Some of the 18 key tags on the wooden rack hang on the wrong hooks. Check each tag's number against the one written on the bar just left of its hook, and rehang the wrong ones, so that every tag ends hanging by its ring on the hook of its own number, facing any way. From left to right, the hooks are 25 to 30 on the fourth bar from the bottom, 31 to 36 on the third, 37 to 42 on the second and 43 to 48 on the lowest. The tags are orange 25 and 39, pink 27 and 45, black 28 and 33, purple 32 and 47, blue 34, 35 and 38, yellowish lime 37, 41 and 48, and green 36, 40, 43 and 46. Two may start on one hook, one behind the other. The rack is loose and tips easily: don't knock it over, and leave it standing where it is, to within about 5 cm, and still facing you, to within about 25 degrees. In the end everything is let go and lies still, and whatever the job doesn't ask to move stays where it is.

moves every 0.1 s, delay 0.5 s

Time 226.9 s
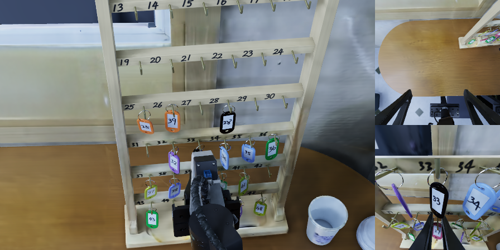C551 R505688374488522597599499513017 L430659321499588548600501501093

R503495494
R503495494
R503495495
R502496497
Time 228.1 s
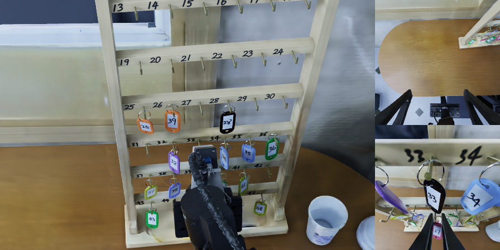C551 R506690372491539592599499511017 L430659321499588548600501501093

hold
R499498501
R499498501
hold
hold
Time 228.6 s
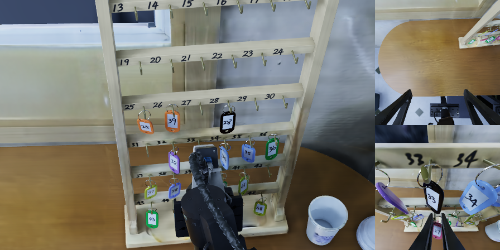C551 R507690372491538592599499510017 L430659321499588548600501501093

hold
hold
hold
R497500499
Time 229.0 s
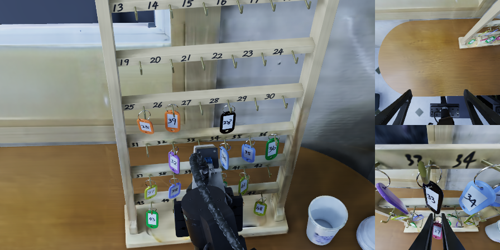C551 R507689372491538592599499510017 L430659321499588548600501501093

R494499498500498500500
R495499498
R497498498
R499496499
R500494498501499500500
R500492498
R500492498501499501500
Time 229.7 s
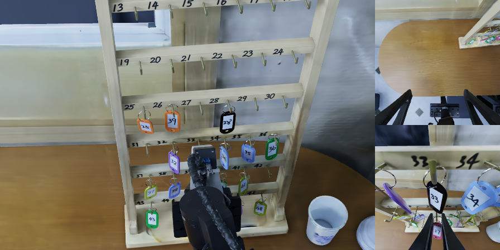C551 R506689372490537592599499511017 L430659321499588548600501501093

R500493499
R499494499501499501500
R499494499
R500493499501499501500
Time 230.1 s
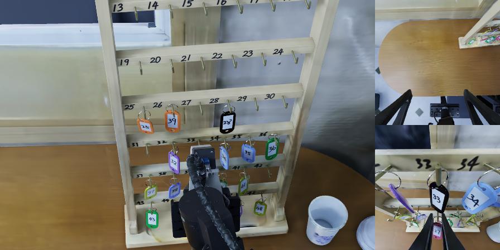C551 R505688371490537592599500511017 L430659321499588548600501501093

R500491499
R500490498502499501500
R500490497
R501490497502499501500
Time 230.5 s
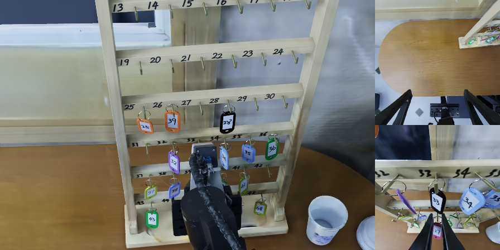C551 R506686371489535593599500511017 L430659321499588548600501501093

R503492494
R505495491
R504495488
R503493486
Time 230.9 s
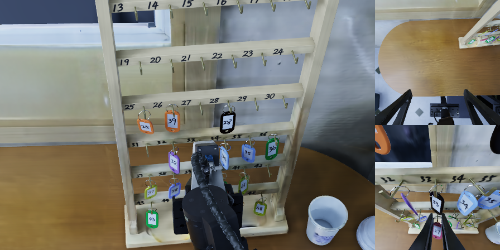C551 R506683371489533594599501511017 L430659321499588548600501501093

R502486484
R502482483
R503477485498501498500
R503473488498501498500
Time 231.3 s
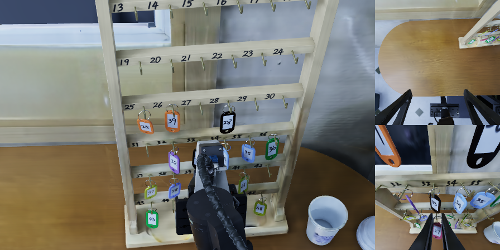C551 R507680369489531594599502511017 L430659321499588548600501501093

R503466492498502498500
R503460495
R502459497
R502462498497501498500
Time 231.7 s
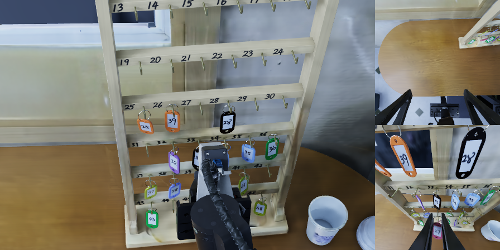C551 R507674364487529595599503513017 L430659321499588548600501501093

R504466500497501498500
R505468502496502497500
R504469506496502497500
R503471510496502497500
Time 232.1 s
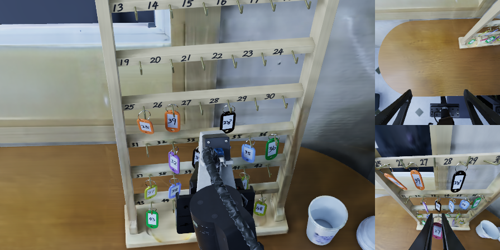C551 R507662362488528595599503512017 L430659321499588548600501501093

R500485517494501496500
R498498521493500495500
R499510521492500494500
R499516518492500495500
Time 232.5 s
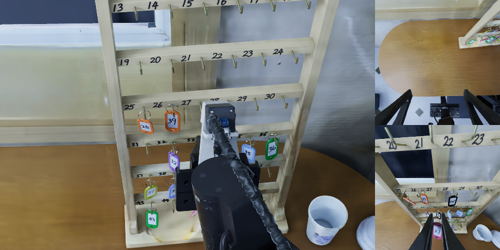C551 R507646362488525596599504511017 L430659321499588548600501501093

R498517514494499496500
R497514511495498496500
R498512509496498497500
R498510508496498497500
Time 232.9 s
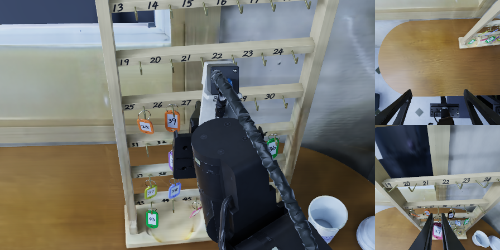C551 R507634365489523597599505510017 L430659321499588548600501501093

R498509507497499497500
R498509507497499497500
R498509507497499497500
R498509506497499498500
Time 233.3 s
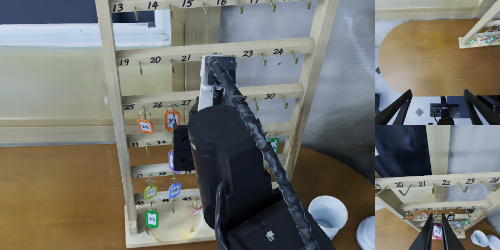C551 R507636368490526596599504509017 L430659321499588548600501501093

R499506503498499498500
R499502501
hold
R500498500
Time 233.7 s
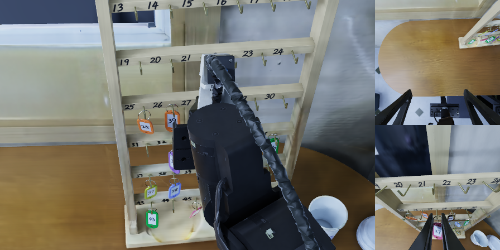C551 R506636368490527596599503510017 L430659321499588548600501501093

hold
hold
hold
R500502500
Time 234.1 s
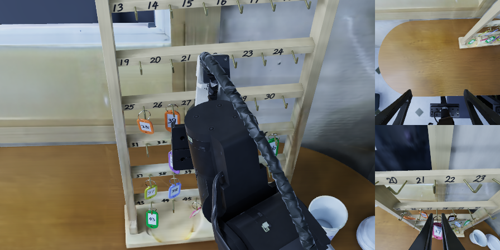C551 R506639369490530595599501511017 L430659321499588548600501501093

R501505500499500500500
R500508501
R499511502498500499500
R498514503497500499500
R497517504496500498500
R497518504496500498500
R497517503496500498500
R498515502497500499500
R498514502
R498514502497500499500
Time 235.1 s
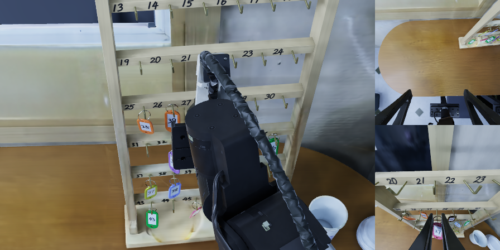C551 R506639370489530595599501511017 L430659321499588548600501501093

R498516503497500499500
R498515503497500499500
R499512502
R500510501
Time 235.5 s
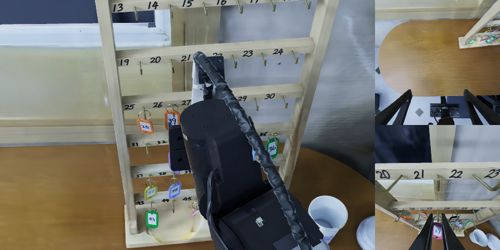C551 R505642371490532594599500511017 L430659321499588548600501501093

R500509500
R500509500
R500509500
R500509500
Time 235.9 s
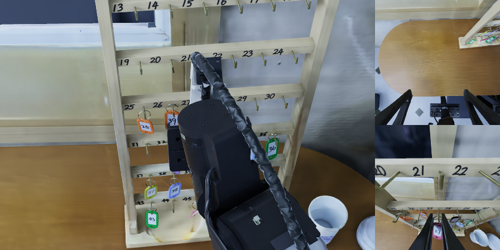C551 R505643372490533594599500511017 L430659321499588548600501501093

R500507500
R500504500
hold
hold
hold
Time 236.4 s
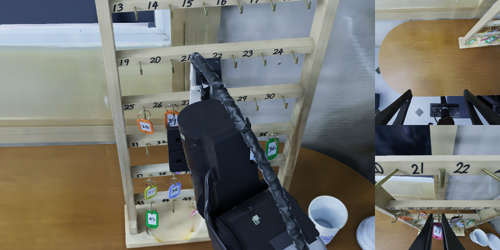C551 R505644372490534593599499511017 L430659321499588548600501501093

hold
hold
R500500500500501500514
R500500500500500500514
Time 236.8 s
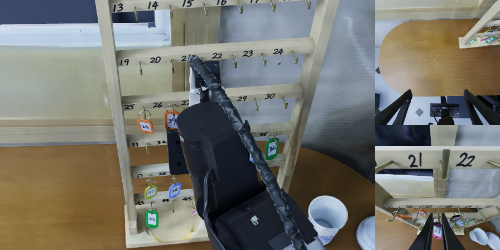C551 R505646372490535593599499511017 L430659321499588548600501501093

R500500500500500500509
hold
hold
hold
R499500494
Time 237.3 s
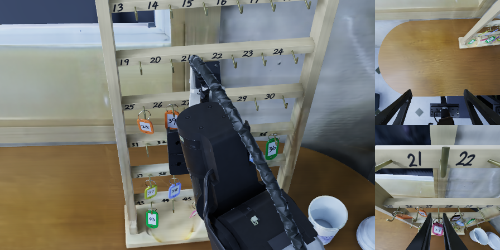C551 R505646372490535593599499511025 L430659321499588548600501501093

R498500488
R500499482
R502491477503500501500
R502482477513500503500
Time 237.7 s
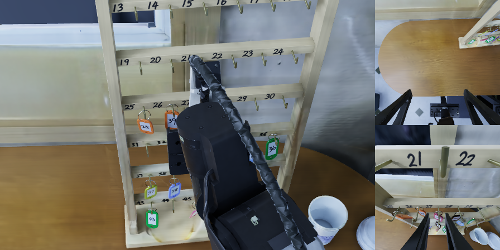C551 R505646372490535593599499511030 L430659321499588548600501501093

R502476480522501505500
R498474486528502506500
R494470492532502507500
R492465495535501508500
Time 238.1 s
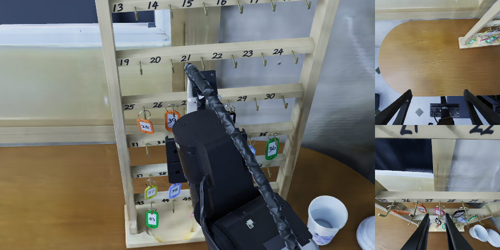C551 R504651370490539592599497511030 L430659321499588548600501501093

R494461495536501508500
R495457494537502509500
R494456494538502510500
R492464495535502509500
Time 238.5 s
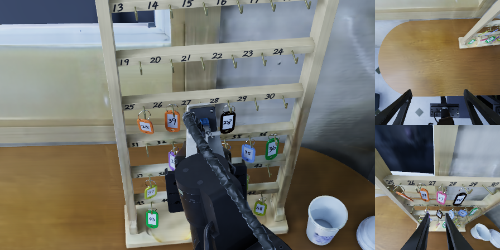C551 R504655364489529595599497512030 L430659321499588548600501501093

R493473495532501507500
R496474494526501506500
R497473493521501505500
R496474494516501504500
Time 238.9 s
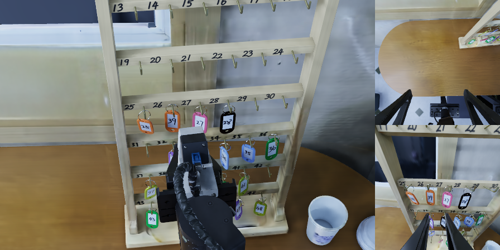C551 R501654364488502599599497512030 L430659321499588548600501501093

R495479495511500503500
R495485496507500502500
R496485496505500501500
R497485496505500501500
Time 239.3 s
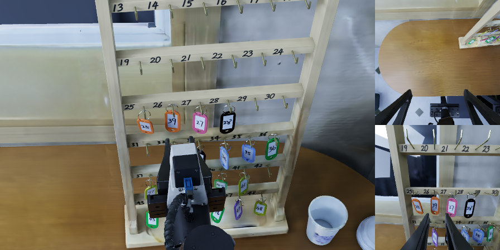C551 R498653365489477597599498510030 L430659321499588548600501501093

R497487497504500501500
R497488498503500500500
R496490498
R497493499
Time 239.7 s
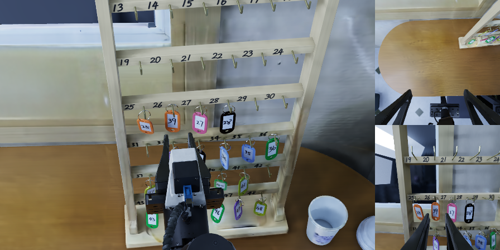C551 R498651365491469595600499510030 L430659321499588548600501501093

R499498500
hold
hold
hold
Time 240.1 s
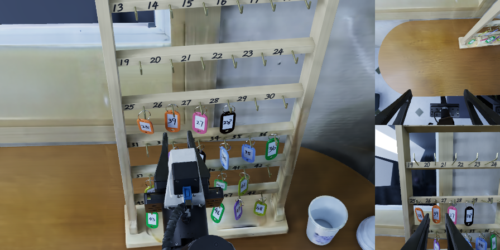C551 R497648364491466594600500510030 L430659321499588548600501501093

R500504502494503500507
R500509504489506500507
R499511507484508500500
R500514508481509500500
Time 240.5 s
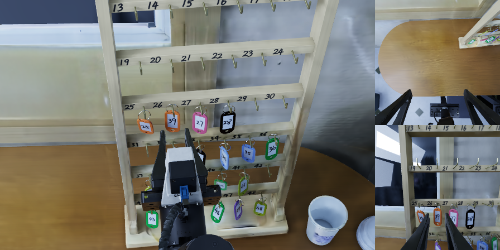C551 R496647364491465593600499510030 L430659321499588548600501501093

R503514508480509500500
R504514508480510500500
R505514507481510499500
R505512506482509500500
R506514507486507499500
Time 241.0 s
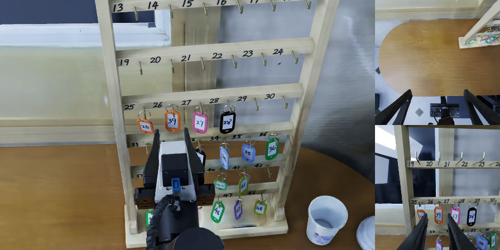C551 R495649366495473596600499505036 L430659321499588548600501501093

R507517508489505499500
R505519509493504499500
R504519511495503499500
R502515512496502500500
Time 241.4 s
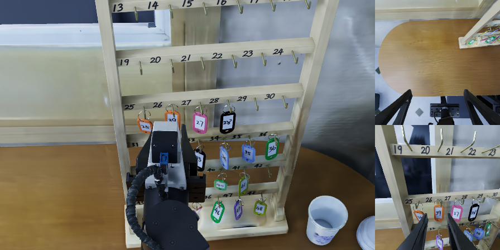C551 R495650369503489599600500497036 L430659321499588548600501501093

R504510512497502500500
R504505512
R504503512
R503504510
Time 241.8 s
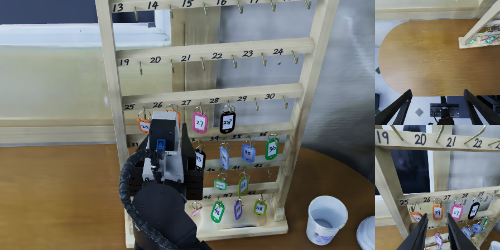C551 R495652370507497600600499493036 L430659321499588548600501501093

R503505508
R502505506
R501504504
R501504503499499501495
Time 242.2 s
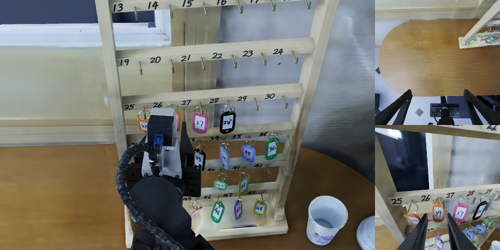C551 R495655373509499600600498491036 L430659321499588548600501501093

R501504503499499501495
R501503503499499501494
R501502502499499501494
R499501500499499500494
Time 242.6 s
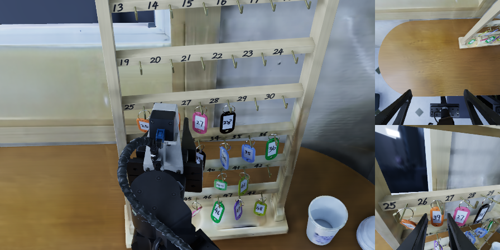C551 R496655375510499600599498490036 L430659321499588548600501501093

R496499498499499500494
R497497496500498500494
R498497495500498500494
R500497493500497500500
